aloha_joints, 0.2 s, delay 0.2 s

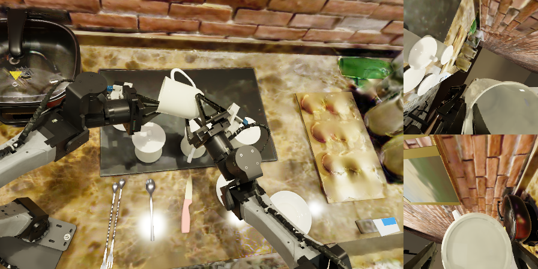R joints 38 89 46 51 -12 96, 347 10 297, 63 76 14, 4 15 -99, 93. L joints -22 71 48 6 30 -106, 334 86 270, 58 -77 -24, 46 7 89, 9. Camera 1 14 862, 45 -7 -89, 25 -95 20
[-0.383, 1.234, 0.844, 0.104, 0.526, -1.845, 0.10, 0.670, 1.545, 0.806, 0.888, -0.201, 1.668, 1.00]

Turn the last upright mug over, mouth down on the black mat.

[-0.383, 1.234, 0.844, 0.104, 0.526, -1.845, 0.00, 0.689, 1.579, 0.841, 0.885, -0.175, 1.656, 1.00]
